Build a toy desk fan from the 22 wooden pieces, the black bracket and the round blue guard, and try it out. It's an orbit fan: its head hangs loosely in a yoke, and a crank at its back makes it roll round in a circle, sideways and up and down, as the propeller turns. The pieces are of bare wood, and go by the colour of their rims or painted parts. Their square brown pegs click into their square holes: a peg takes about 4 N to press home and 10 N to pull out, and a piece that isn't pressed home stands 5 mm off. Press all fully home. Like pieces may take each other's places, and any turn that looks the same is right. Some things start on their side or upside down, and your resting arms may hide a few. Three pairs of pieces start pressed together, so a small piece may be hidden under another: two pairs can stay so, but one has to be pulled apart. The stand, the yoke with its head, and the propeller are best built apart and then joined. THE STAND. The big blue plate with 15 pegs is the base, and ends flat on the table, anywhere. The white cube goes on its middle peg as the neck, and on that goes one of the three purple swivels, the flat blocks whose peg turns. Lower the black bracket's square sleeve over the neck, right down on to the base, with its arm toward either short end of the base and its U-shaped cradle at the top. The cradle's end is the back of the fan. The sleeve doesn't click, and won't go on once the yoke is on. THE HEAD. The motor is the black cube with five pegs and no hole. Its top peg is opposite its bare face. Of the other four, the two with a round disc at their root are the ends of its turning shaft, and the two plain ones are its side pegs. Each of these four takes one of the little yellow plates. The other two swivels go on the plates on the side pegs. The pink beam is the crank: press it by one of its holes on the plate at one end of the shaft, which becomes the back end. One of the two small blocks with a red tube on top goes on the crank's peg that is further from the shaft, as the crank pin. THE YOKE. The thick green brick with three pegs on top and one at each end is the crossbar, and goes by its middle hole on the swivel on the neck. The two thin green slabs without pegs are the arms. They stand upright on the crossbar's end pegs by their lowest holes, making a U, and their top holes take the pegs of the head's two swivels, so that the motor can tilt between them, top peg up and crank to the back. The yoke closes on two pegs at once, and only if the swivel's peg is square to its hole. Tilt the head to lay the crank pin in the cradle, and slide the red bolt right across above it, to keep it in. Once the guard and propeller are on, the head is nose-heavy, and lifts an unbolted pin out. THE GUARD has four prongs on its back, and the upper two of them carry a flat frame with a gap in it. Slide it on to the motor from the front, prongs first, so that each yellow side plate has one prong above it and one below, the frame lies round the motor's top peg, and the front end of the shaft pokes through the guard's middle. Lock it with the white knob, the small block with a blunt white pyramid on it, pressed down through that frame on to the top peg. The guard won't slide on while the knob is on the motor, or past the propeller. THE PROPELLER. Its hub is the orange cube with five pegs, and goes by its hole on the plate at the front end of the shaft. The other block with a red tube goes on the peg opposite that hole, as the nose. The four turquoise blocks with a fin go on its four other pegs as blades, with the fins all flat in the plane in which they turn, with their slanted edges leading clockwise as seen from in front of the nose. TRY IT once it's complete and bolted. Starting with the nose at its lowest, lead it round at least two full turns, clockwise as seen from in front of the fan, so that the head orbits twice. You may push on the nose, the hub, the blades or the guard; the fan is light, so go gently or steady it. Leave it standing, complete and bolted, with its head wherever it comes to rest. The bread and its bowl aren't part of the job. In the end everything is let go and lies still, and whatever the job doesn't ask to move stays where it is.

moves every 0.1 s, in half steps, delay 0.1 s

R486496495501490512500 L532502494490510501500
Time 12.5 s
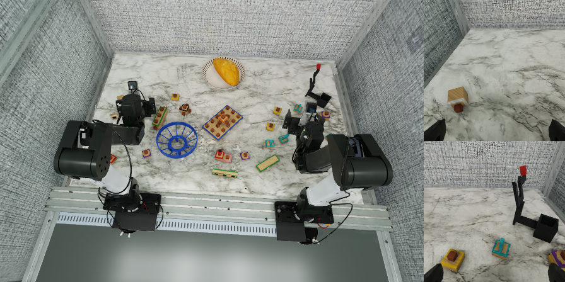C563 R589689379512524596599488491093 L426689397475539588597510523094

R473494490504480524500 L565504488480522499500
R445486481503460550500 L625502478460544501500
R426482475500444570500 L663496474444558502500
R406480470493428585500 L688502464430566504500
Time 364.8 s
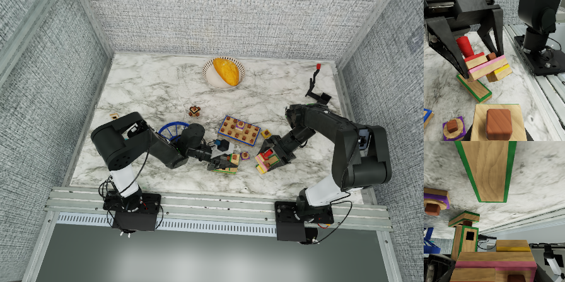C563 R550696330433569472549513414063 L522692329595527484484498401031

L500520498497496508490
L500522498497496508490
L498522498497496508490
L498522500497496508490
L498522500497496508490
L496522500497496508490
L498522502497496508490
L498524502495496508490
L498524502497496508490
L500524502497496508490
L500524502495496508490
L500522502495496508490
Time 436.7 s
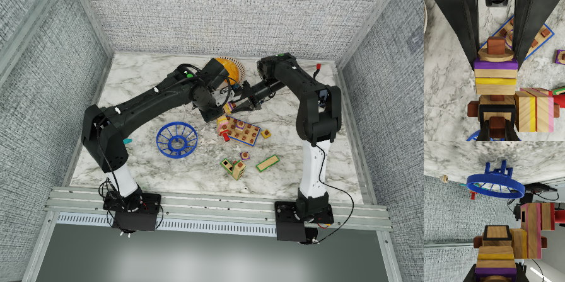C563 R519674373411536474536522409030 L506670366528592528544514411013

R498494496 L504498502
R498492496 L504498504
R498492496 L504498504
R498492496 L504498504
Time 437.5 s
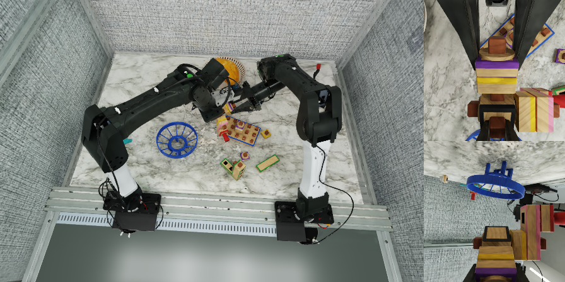C563 R519674373410536474536523409031 L506670366528592528544514411013

R498494498 L504498502
R498494498 L504498502
R498496498 L504498502
R498496498 L504498502
L502498502
L502498502
L502498502
L504498502
hold
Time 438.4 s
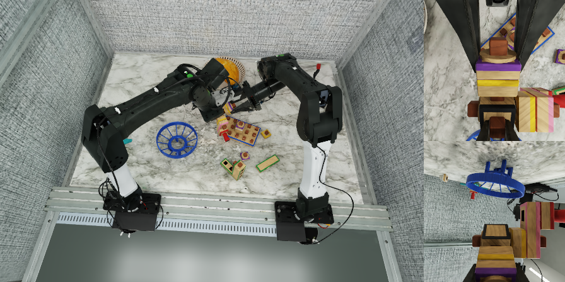C563 R519673372411536473536523409031 L507669367529591529543514411013

R502502504
R502502504
R502500504
R502500502
R502500500
R498502500
R496502498
R490506493 L515486509505502492490
R485510489498498500490 L529474514511502485490
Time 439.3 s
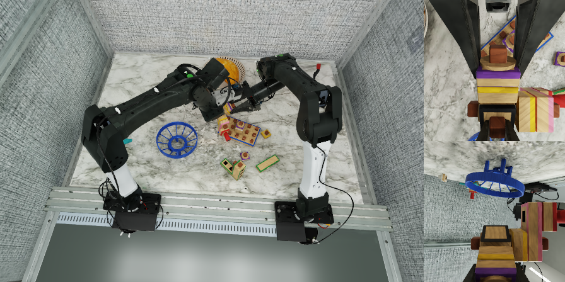C563 R519673372410536474535522409031 L507669367529591529544514411013

R485510489 L533472516511504483490
R483512487 L541462521515504477490
R481512485 L548454525516504473490
R481514483498494500490 L554448527518504471490
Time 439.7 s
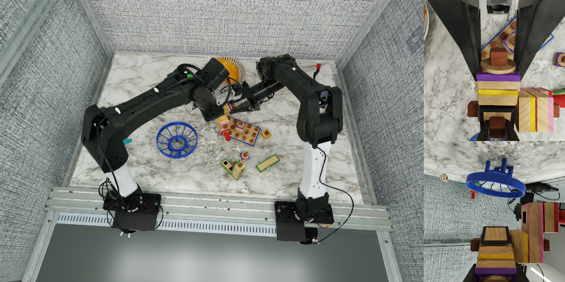C563 R518674372410536474535522409031 L507669367529591529543515411013

R483512483498494500490 L554446529518504469490
R483514483496494498490 L560442530520504467490
R481514481496494498490 L562438530522506465490
R481514481496494498490 L566434532522506463490
R481516479496492498490 L570428534524506460490
R479516479496492498490 L574424535525506458490
R479516479496492498490 L574424535525506458490
R479516479496492498490 L574424535525506458490
R479516479496492498490 L574424535525506458490
R479516479496492498490 L574424535525506458490
R479516479496492498490 L574424535525506458490
R479516479496492498490 L574424535525506458490
R479516479496492498490 L574424535525506458490
R479516479496492498490 L574424535525506458490
R479516479496492498490 L574424535525506458490
R487512487498496500490 L548454525516504473490
R496506494500498500490 L519484513505500490490
R502502500500500500490 L500500502500498498490
R506498504502502502490 L480514493495496508490
R504500502 L482514493495496508490
R504500502 L483514491495498508490
R504500502 L485514489495498508490
R504500502 L485514489492498506490
R504500502 L485514489492498506490
R504500502 L485514489494498506490
R504500502 L485514491495498508490
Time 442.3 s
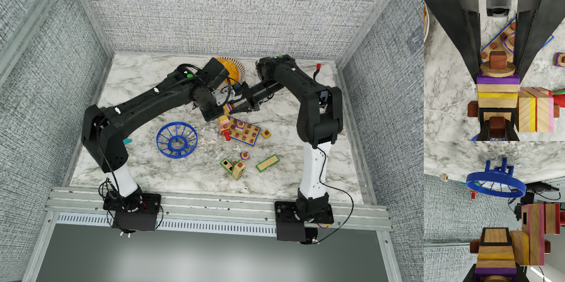C563 R518674372410535474535522409031 L507669367529591529543515411013

R504498502 L485514491494498506490
R502498502 L487512491494498506490
L487512491494498506490
L488512493494498506490
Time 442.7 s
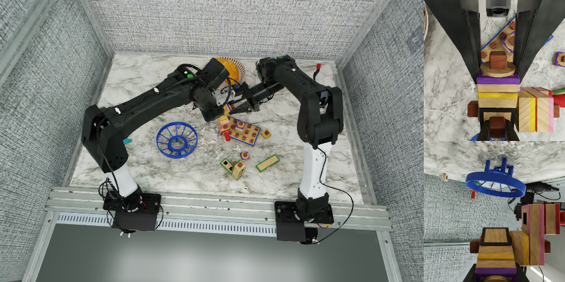C563 R518674372410535474535523409031 L507669367529591529543515411013

L488510493494498504490
L490510493496498504490
L490510495496498504490
L490510495496498504490
L490510495496500504490
L490510495496500504490
L490510495496500504490
L492510495496500504490
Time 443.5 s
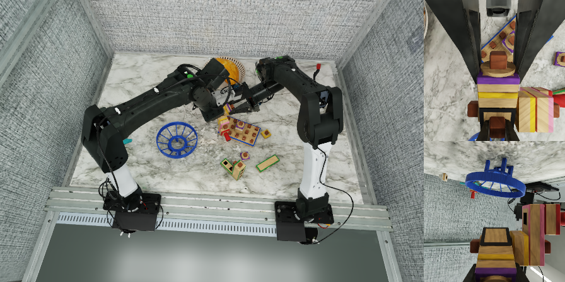C563 R518674372410535474535523409031 L507669366529591529543514411013

L492508495
R502498504 L492508497
R506496504 L498504498498500502490
R510494505 L502502500500500500490
R514492507 L508498501502502498490
R518492507498500498490 L512494503502502496490
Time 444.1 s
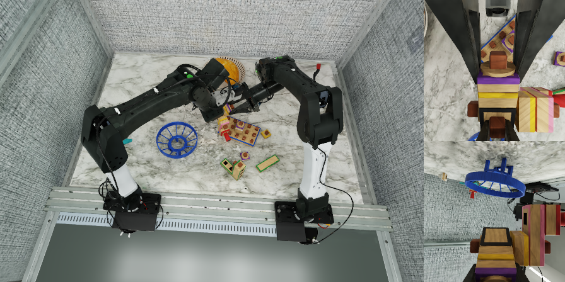C563 R518674371410535474535523409031 L507669366530591529543514411013

R521490509 L510494505
R521490509 L506496504
R514496507
R510500507 L496504500
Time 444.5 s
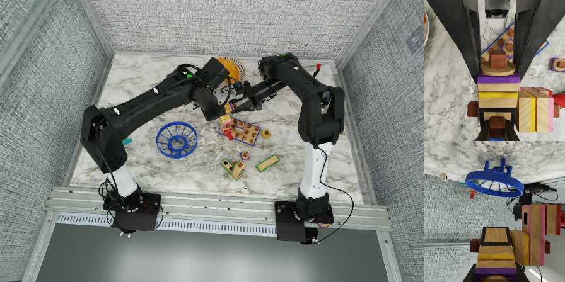C563 R520672372411537474536523409031 L509668367533590529543513411013

R506502508 L494506500
R505502508 L492506503500498506490
R505504508 L492508503500498506490
R505504508 L492508501500498506490
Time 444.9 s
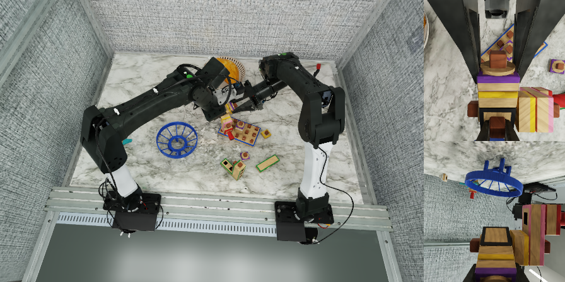C563 R520672372411537474536523410031 L509668367534589529543513411013

R505504508 L492508501500500506490
R504504506 L490508501501500508490
R502504506 L490508501501500508490
R502506506 L490508501501500508490
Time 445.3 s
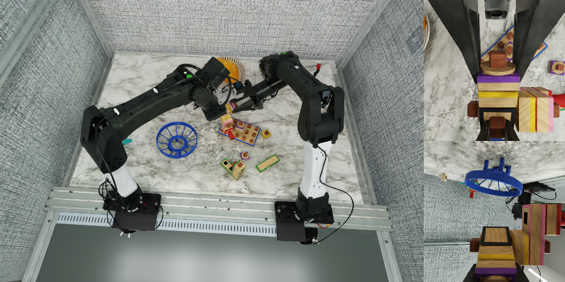C563 R521671372411537474536523410031 L510668367534589530543513411013

R516494507500502496490 L490508501501500508490
R531484510501504490490 L490508501501500508490
R531486508501504490490 L490510499499500508490
R524492504499504492490 L484514497497500510490
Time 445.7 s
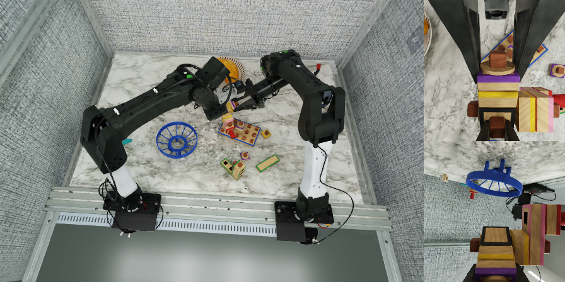C563 R522670373411539474536524410031 L511667367536588531543514411013

R514498499498504494490 L477518491495500514490
R508502499 L475518492495498514490
R506502500 L476518494495498514490
R506502500 L476518494495498514490
R506504500 L475518492495498514490
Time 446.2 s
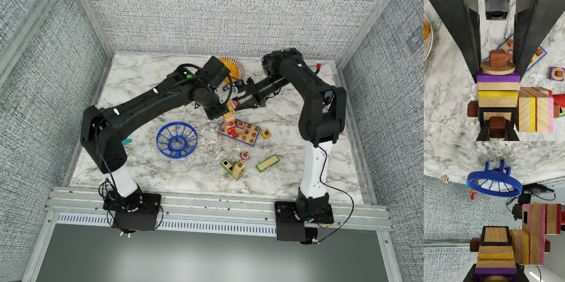C563 R523670373412539475536523410031 L511666368537587531543514411013

R506502500 L476518494495498514490
R506504500 L476518494495498514490
R506502500 L476518494495498514490
R506504500 L476518494495498514490
R506502500 L476518494495498514490
R506502500 L476518494495498514490
R506502500 L476518494495498514490
R518494505501504492490 L476518494495498514490
R533484510503504488490 L476518494495498514490
R533484510503504488490 L476518494495498514490
R529486510503506490490 L473520492495498516490
R518496503499504492490 L467528488491498521490
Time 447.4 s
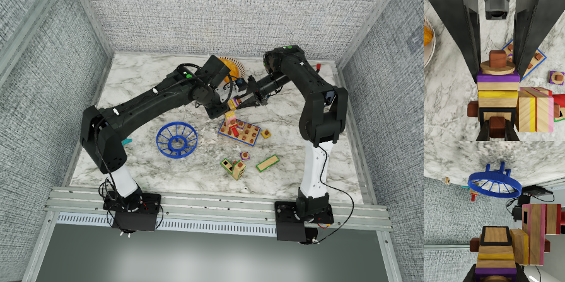C563 R524668374413542476537523410031 L513665368540586533543514411013

R512502501500504494490 L465530486491498521490
R512502501500504494490 L465530486491498521490
R510502499500504494490 L465530486491498521490
R510504499500504494490 L465530486491498521490
R510502499500504494490 L465530486491498521490
R510504499500504494490 L465530486491498521490
R510502501500504494490 L465530486491498521490
R510504501500504494490 L465530486491498521490
R510502501500504494490 L465530486491498521490
R510502499500504494490 L465530486491498521490
R510502501500504494490 L465530486491498521490
R522492505501504490490 L465530486491498521490
R533482510505506488490 L465530486491498521490
R531482510505506488490 L465530486491498521490
R529486510503506490490 L463532486491498523490
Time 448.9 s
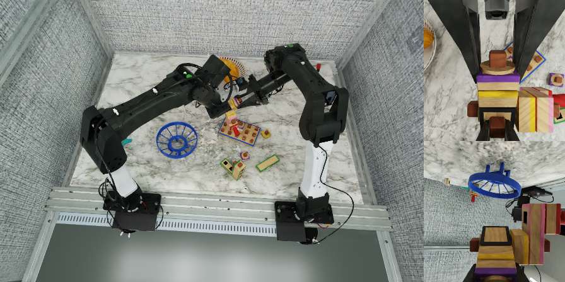C563 R525667374414544476537524410031 L513664369541585533543514411013

R520492505501504492490 L459536483490498525490
R516494503502504494490 L457538483488496525490
R514496503502504494490 L457538483488496525490
R512498503502504494490 L457538483488496525490
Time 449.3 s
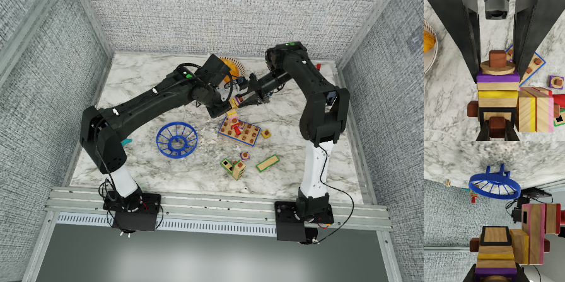C563 R525666374414545476537523410031 L514664369542584534543514411013

R512498503502504494490 L457538483488496525490
R512498503502504494490 L457538483488496525490
R512498503502504494490 L457538483488496525490
R514498503502506494490 L457538483488496527490
R512498503502504494490 L457538483488496525490
R512498503502504494490 L457538483488496525490
R512498503502504494490 L457538483488496525490
R512498503502504494490 L457538483488496525490
R520494507502506494490 L457538483488496525490
R525492508502506494490 L457538483488496525490
R529490508502506494490 L457538483488496525490
R535486510502506494490 L457538483488496525490
R533488510502506494490 L455538483488496527490
R529490508500504494490 L453540481488496527490
R524496504500504494490 L451544479486496529490
